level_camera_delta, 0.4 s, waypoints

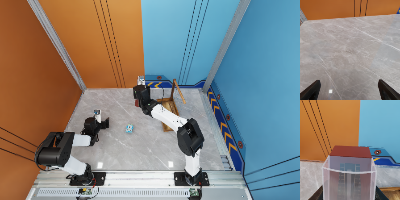R -65 590 614, -14 22 97, 99 5 13, 61. L -368 820 509, 0 44 90, 100 6 -3, 93. Camera 881, -1 77 64, 100 1 0

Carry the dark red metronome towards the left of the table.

R456494505509497515459 L500500500
